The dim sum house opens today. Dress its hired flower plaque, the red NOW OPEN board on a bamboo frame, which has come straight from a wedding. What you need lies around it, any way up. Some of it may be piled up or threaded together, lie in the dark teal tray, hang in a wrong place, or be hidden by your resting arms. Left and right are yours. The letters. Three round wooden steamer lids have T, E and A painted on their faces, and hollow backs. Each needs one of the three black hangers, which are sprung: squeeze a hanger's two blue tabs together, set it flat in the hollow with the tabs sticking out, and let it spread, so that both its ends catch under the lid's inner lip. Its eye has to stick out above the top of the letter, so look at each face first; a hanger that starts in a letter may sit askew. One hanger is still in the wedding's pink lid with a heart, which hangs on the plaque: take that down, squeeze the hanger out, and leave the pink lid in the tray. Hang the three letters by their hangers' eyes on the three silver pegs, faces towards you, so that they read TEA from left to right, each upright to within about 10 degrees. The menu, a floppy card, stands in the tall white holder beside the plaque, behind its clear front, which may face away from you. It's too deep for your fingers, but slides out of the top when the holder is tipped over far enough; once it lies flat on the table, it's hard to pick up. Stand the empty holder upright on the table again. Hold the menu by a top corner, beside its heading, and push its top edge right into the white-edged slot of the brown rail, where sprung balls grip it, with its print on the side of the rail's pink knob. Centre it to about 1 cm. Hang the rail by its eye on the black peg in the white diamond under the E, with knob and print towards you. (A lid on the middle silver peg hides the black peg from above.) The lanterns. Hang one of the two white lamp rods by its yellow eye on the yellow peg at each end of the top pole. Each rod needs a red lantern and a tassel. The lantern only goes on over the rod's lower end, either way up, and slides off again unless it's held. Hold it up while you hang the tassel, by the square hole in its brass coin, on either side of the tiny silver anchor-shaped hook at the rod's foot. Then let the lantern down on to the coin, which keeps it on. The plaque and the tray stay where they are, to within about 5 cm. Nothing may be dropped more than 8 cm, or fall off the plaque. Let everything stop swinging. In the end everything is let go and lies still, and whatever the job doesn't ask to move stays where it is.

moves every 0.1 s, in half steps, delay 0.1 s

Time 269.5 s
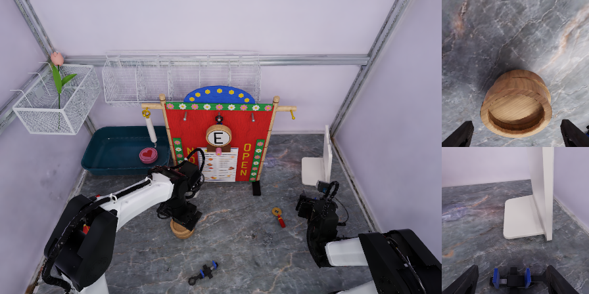C548 R582677359526534590596497473065 L466690336501600502589500454090

L505532507
L503520506502500500500
L502510502
L503504506
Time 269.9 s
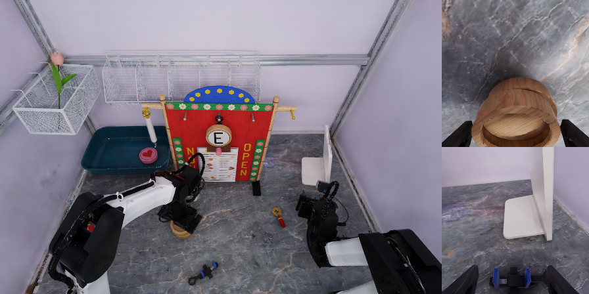C548 R582677359526534590596497473065 L466695336500600501589500454090

L503500504
L503500504
L503500504
L503500504
L503500504
L503500504
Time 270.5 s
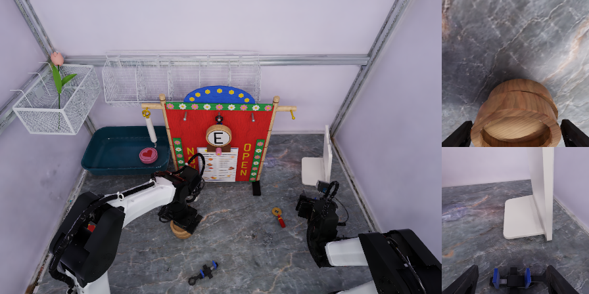C548 R582677359526534590596497473065 L466695336501600502589500454090

L503498504
L503498504500500500475
L500498502500500500475
L500498502500500500486
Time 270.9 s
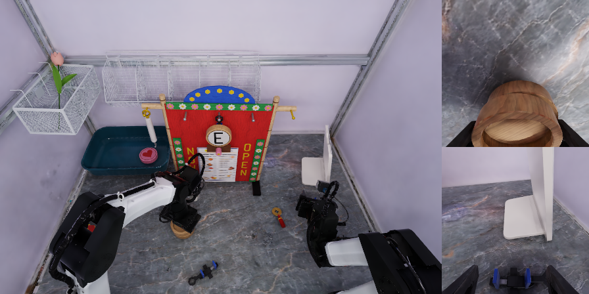C548 R582677359526534590596497473065 L466695336501600502589500454078

L500498502500500500487
L500498502500500500487
hold
L495478493496500503490
L492456485492500503490
L495444491496500503490
L500438500502500500490
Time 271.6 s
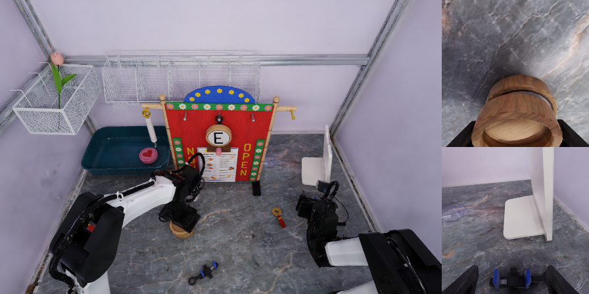C548 R582677359526534590596497473065 L465693335499600499589500454078

L503450504
L505460507507500495490
L505470505507500495490
L503474504507500495490
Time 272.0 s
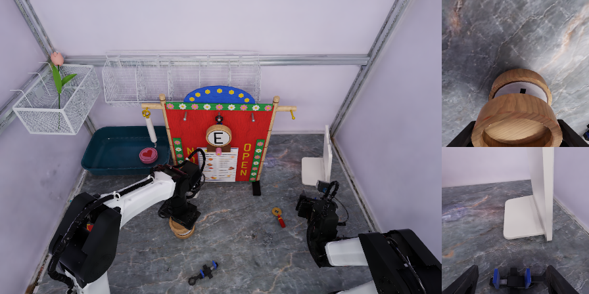C548 R582677359526534590596497473065 L465690336499600499589500454078

L503474504505500495490
L503474504505500495490
L503476504505500495490
L503476504505500495490
L503478504505500495490
L503484504
